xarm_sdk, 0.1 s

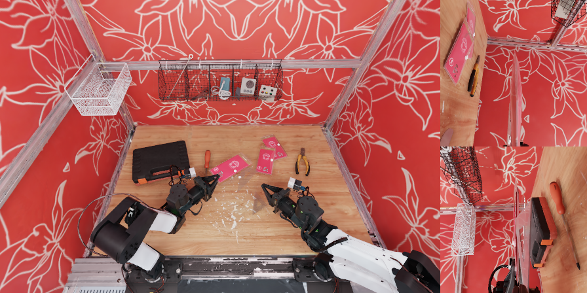R 249 -110 170, 79 61 -11, -9 -6 -99, 0. L 299 76 155, 68 -73 -3, 7 3 100, 9. Camera -133 58 875, 64 0 -77, 0 -100 -1
right.set_servo_cartesian([249.4, -110.0, 169.8, -96.3, 0.6, -52.5])
right.set_gripper_position(0)
left.set_servo_cartesian([299.3, 76.0, 155.2, 91.6, 4.4, 42.8])
left.set_gripper_position(80)

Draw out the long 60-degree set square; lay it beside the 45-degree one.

right.set_servo_cartesian([252.1, -110.3, 180.0, -93.9, 0.6, -53.3])
right.set_gripper_position(328)
left.set_gripper_position(46)
